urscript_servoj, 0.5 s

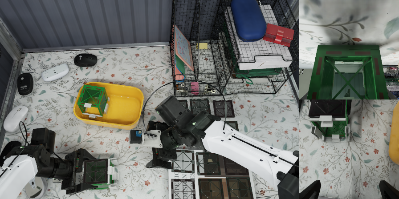R joints 41 96 67 -35 -28 -44, 237 14 110, -3 61 -79, 100 3 -2, 88. L joints 2 78 37 -51 44 -87, 186 188 61, 0 -72 -70, 100 0 -1, 77. Camera -5 11 864, 49 -1 -87, -5 -100 -1
servoj([0.7215, 1.6676, 1.1629, -0.6095, -0.4862, -0.7596]) # right
rq_move(3) # right
servoj([0.0340, 1.3690, 0.6416, -0.8879, 0.7727, -1.5163]) # left
rq_move(35) # left

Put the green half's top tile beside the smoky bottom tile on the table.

servoj([0.9381, 1.7794, 1.3925, -0.6061, -0.3469, -0.5366]) # right
rq_move(1) # right
servoj([0.0361, 1.3700, 0.6407, -0.8964, 0.7193, -1.5056]) # left
rq_move(154) # left
